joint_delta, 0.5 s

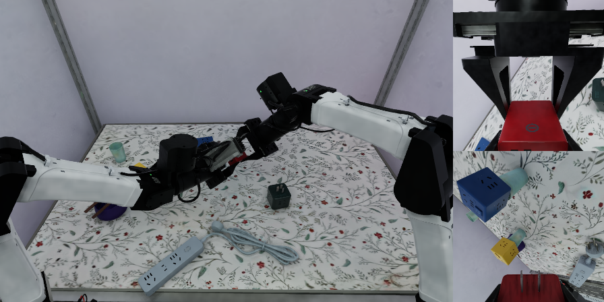R joints 38 120 112 -48 -27 90, 371 -16 188, 13 66 -74, -65 -50 -57, 48. L joints -52 100 58 27 -10 33, 342 10 198, 72 -65 -24, -65 -51 -57, 48. Camera -162 1 650, 76 3 -65, 2 -100 -2

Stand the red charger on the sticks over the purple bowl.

R499500501495498501517 L500501499502500500484
